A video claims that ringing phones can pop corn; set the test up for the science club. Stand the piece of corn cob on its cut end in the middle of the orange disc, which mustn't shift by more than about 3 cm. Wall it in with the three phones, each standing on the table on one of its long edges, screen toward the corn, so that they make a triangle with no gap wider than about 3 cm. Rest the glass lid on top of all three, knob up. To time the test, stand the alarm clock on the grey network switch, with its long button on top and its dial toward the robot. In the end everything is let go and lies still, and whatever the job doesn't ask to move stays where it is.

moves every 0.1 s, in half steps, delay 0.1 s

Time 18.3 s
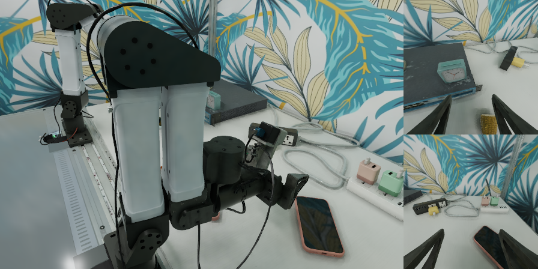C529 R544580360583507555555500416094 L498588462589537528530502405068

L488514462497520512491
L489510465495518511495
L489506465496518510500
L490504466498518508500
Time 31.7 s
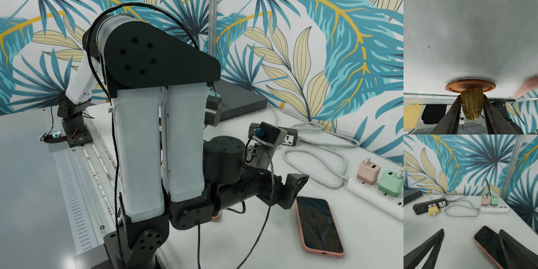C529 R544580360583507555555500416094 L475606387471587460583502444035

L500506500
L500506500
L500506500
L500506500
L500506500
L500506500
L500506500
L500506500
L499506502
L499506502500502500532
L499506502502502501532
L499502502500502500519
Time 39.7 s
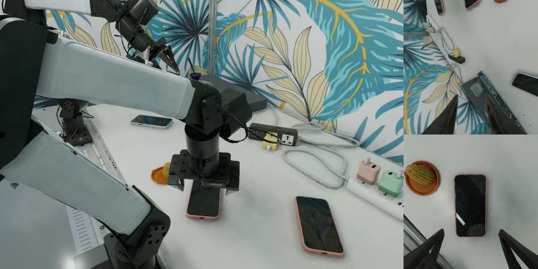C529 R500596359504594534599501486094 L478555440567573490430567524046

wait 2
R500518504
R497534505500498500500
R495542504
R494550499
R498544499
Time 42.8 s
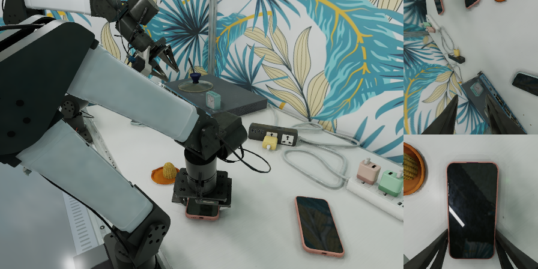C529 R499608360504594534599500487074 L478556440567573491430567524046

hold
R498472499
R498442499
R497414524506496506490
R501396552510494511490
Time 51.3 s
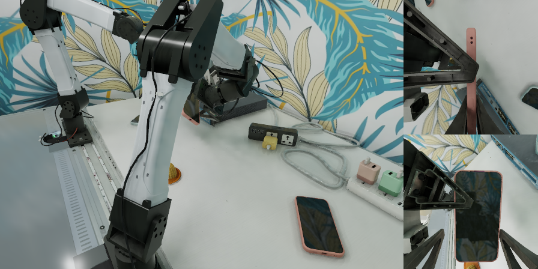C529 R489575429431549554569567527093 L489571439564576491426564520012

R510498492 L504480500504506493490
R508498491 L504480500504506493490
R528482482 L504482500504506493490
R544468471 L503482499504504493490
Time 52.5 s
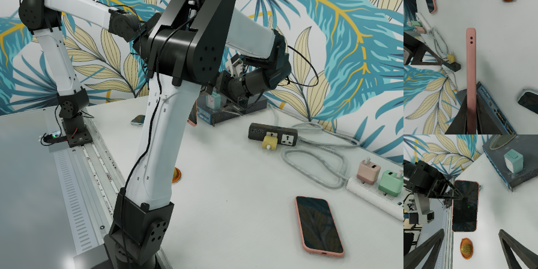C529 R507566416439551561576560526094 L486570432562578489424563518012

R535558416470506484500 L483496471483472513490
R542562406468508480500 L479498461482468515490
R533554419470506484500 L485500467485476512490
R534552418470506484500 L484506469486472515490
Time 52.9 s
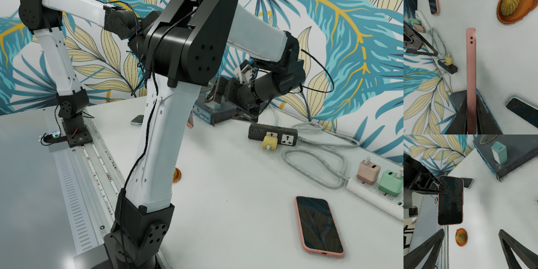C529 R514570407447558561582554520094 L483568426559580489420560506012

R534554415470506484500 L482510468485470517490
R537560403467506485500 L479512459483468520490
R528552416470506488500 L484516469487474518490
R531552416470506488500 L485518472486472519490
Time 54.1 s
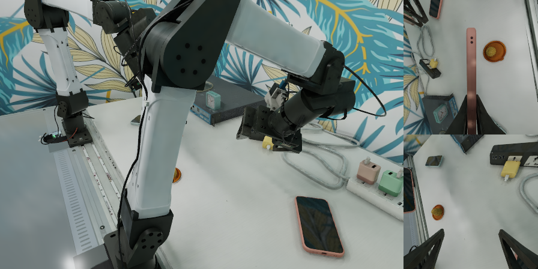C529 R534580379472577557594534500094 L474568407546587485414541471012

R529550412471504489500 L480518464487472520490
R537552403471506487500 L477516453485470521490
R526546415473506490500 L483516463488476519490
R525546417471504489500 L481518462487476520490
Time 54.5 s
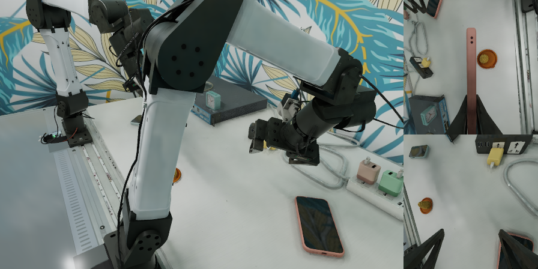C529 R540583369481582554596526494094 L471568401542589483415533460012

R527546414471504489500 L478518460486474522490
R534550403470506488500 L473518448484472523490
R524546416474506493500 L479518459487478520490
R524546416472506492500 L479518461487476520490
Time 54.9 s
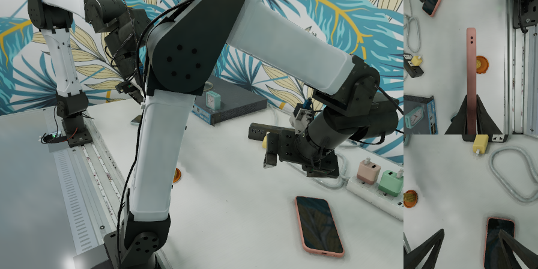C529 R546586362490585551598518490094 L468568395539590481417525451012

R525548414472506492500 L479518459486474522490
R529550407472508492500 L476518452485474524490
R521546417474508496500 L479520459487478520490
R516546425475506499500 L482520465488480519490
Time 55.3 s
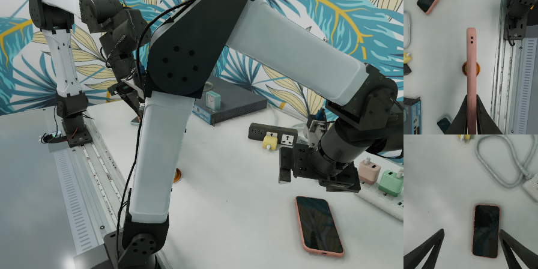C529 R554588351501588547598507484094 L465568388534591477421514441012

R508548434476504501500 L485518472491480518490
R506548438476504504500 L486518470492484516490
R503550438478504505500 L487518471493486515490
R499550445479504508500 L489518477496488514490
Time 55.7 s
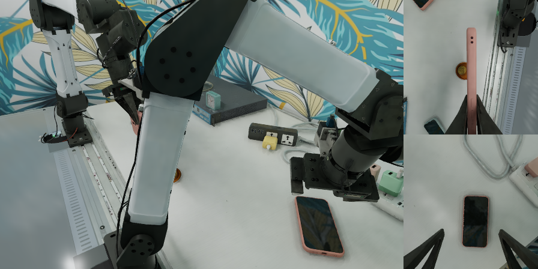C529 R558589345508590544598500482094 L463568385531592475424508435012

R495552450479504511500 L491516480497488512490
R491552454478504512500 L494516482498490511490
R488554455480506513500 L493518484498490511490
R488554455480506513500 L493518484498492511490
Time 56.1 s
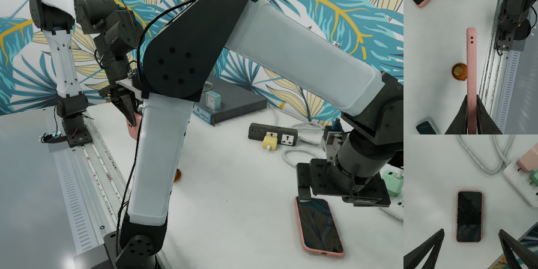C529 R560589343512590542598496482094 L462568383530592473427504432012

R488554455482506515500 L493518484498492511490
R486552458482504515500 L495516485499494509490
R483552463482504517500 L498516487500496507490
R479550469484504518500 L499516490500496507490
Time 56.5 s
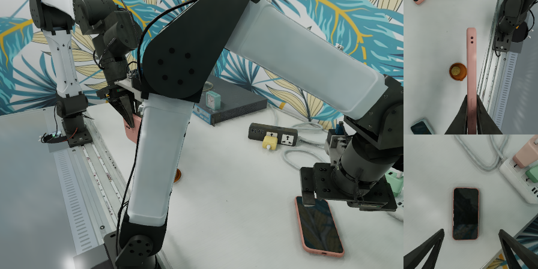C529 R562590341514590541598493481094 L461568381529592473428502430012

R477550469484504518500 L500516493503498507490
R477548469484504518500 L500516493503498507490
R476548471484504518500 L500516493503498507490
R478542475485504517500 L499516494501498506490
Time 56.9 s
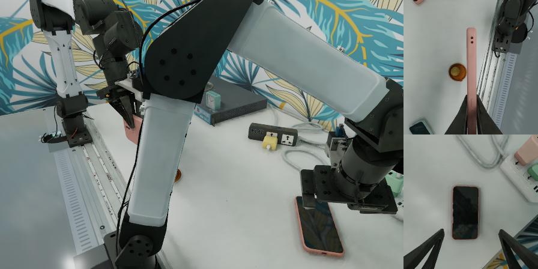C529 R561593339512591539598495480094 L462569381528592473429501430012

R481528481488502512500 L497510498
R488512488493502507500 L497504501
R493502493
R497500498
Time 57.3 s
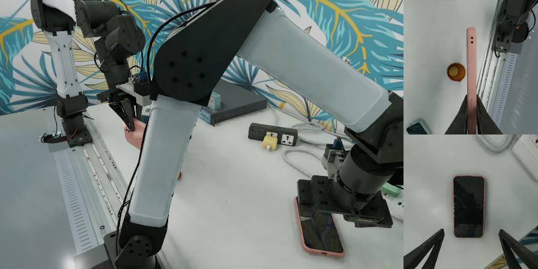C529 R559596337508594534598499480094 L461570380527593473429500429012

hold
hold
hold
R503498502
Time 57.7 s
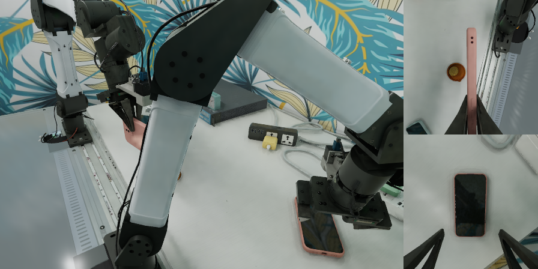C529 R559597336507594534598500479094 L461570380527593473429500429012

R503496502
R503496502
R503496502
R503496502
R503496502
R503496502
R503496502
R503496502
R503498502 L501524498
R501498503 L503550499
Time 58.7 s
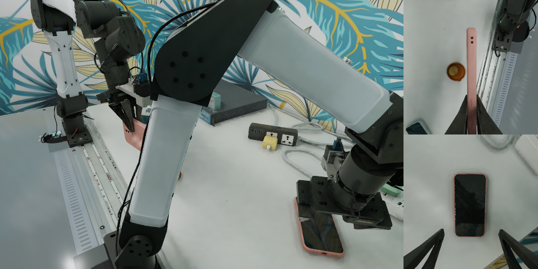C529 R559596336507594534598500479094 L461571381526593474429500429012

L506570499
L512572496
L522564490494500494490
L526558488494500491490
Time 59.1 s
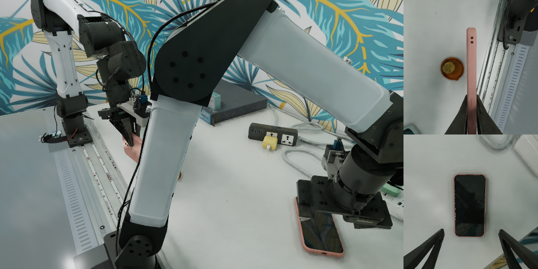C529 R559596337507594534598500479094 L459584382523594476429500429012

L526548488495500492490
L525540490495500492490
L524532491495500492490
L522528495495500492490
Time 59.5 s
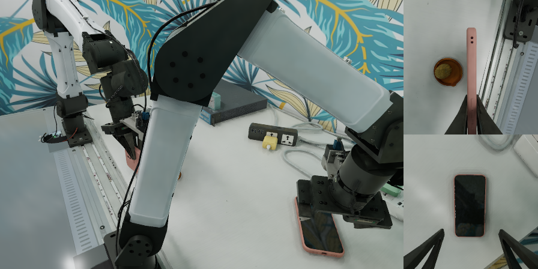C529 R559596337507594534598500479094 L460592381525594475429500429012

L520522498
L520518498
L520518498
L517520499
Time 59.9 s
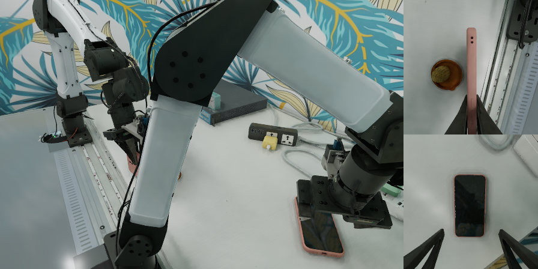C529 R559596337507594534598500479094 L460595381526593474429500429012

L515522502
L515520502
L515514502
L514508499
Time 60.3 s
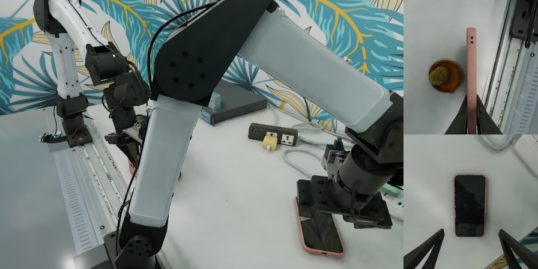C529 R559596337507594534598500479094 L461597381526593474429500429012

L514506499
L514506499
L514508499
L511508502
L511506502
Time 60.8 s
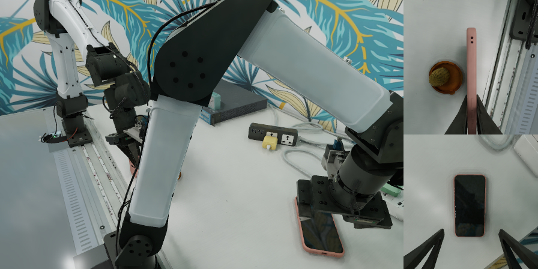C529 R559596337507594534598500479094 L461597381526593473429500429012

L509506501
L509506501
L509506501
L509506501
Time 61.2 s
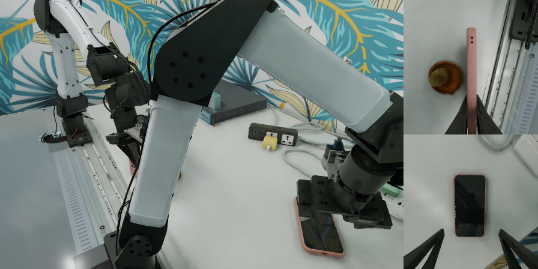C529 R559596337507594534598500479094 L461597381526593473429499430012

L507506500
L507506500
L507506500
L507506500
L507506500
L507506500
L507506500
L507506500
L507506500
R498520503 L507506500501500498527
R495534504 L507506500501500498527
R494538506 L503504502503500499521
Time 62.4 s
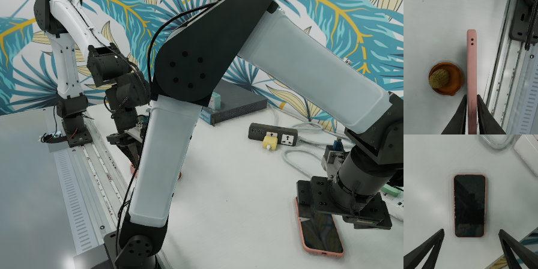C529 R558598337507594534598500479094 L463598380527592472429499430037

R500536504 L491498506
R507532504 L486496508
R504534505 L486496508
R502530504 L487496506
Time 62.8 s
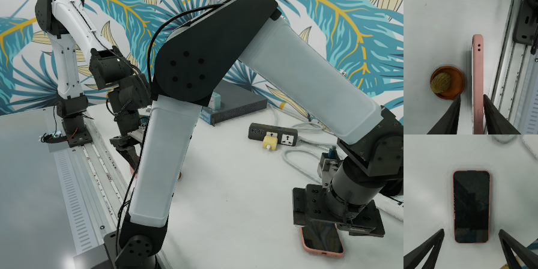C529 R558602337509594534598499478094 L464599380527592473429500430038

R500532504 L490494505
R501530503 L494492501
R500532504 L498490499
R498534503 L502490497
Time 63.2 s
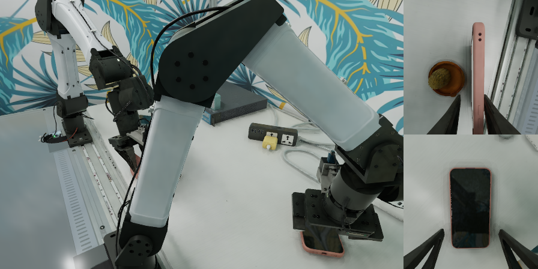C529 R558604337509594534598498478094 L462599382525593475429500430038

R498530503 L503488495
R498524503 L503490495
R498518503 L503492495
R498514503 L503496495
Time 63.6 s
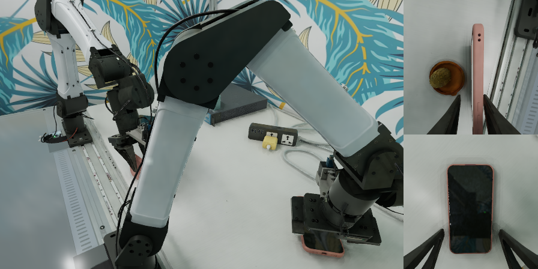C529 R558606337509594534598498478094 L462598382526593474429500430038

R496514502 L502498497
R496512502
R497508501
hold
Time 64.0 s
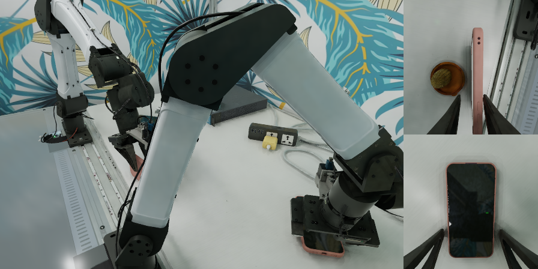C529 R558608337508594534598500479094 L462598382526593474429500430038

hold
hold
R500500500500502500460
R500500500500502500460
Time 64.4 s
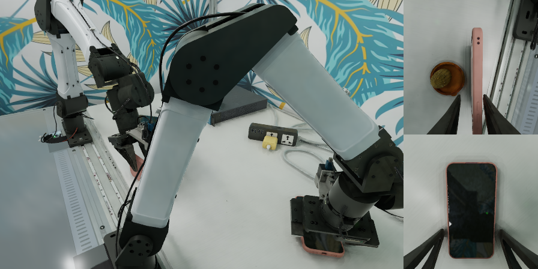C529 R558608337507594534598500479074 L462598381526593474429500430038

R500500500500502500460
R500500500498502499460
R500500500500502500460
R500484500 L499482502
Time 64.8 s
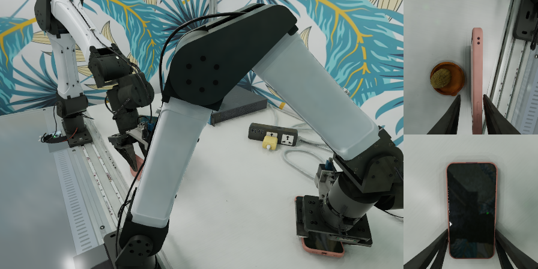C529 R558608337507594534598500478074 L462598381526593474429500430038

R500468500 L497464505
R499454502 L494448506
R499438502 L492438509
R493426507504500500490 L487440513
R493414515507502500490 L482448517504500505500
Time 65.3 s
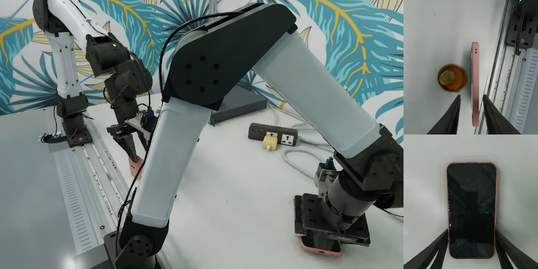C529 R556606337504594534597504477074 L463588381529591471429500430038

R489412521512502500490 L490450520500492507500
R484414530515504502490 L502448520498486508500
R476422539522506506490 L522458518490474505500
R470430545525506509490 L538468519482464506500
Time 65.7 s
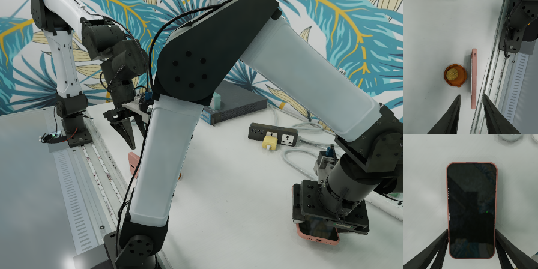C529 R553600340501593536596509475074 L464579381531590470432499426038

R467432550529508511490 L546478521480458506500
R464434551530508509490 L553476514476456504500
R460434553530508512490 L559470503471456501500
R456438553530508512490 L562470498469454500500
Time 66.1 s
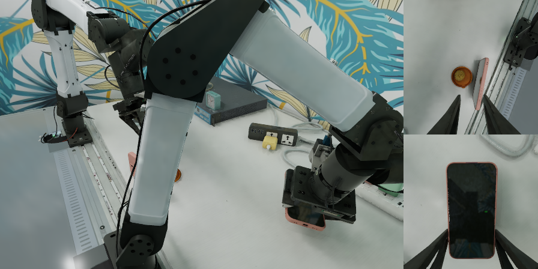C529 R549595345497589545595517472074 L471576385536588470450491414038

R453444553531508514490 L564474499468454502500
R451446552532510517490 L566476500468454502500
R451444552532510517490 L567480502468454502500
R453442553533510515490 L568486500470454503500
